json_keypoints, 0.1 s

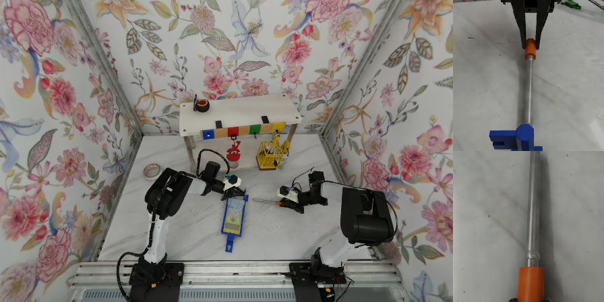R 275 -220 27, 14 69 -71, 98 -20 0, 16. L 314 -35 51, -19 -94 -27, -98 20 1, 7. Camera -110 31 878, 64 1 -77, 0 -100 -1
{"right": {"points": [257.9, -302.9, 112.0, 257.7, -216.7, 26.6, 292.5, -223.9, 26.6]}, "left": {"points": [336.8, 78.4, 83.4, 300.1, -31.9, 50.7, 327.1, -37.4, 50.5]}}

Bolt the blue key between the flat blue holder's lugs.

{"right": {"points": [265.0, -296.3, 109.5, 271.3, -211.6, 24.1, 290.9, -215.5, 24.1]}, "left": {"points": [336.6, 77.1, 83.4, 304.5, -34.2, 50.6, 324.2, -38.0, 50.5]}}
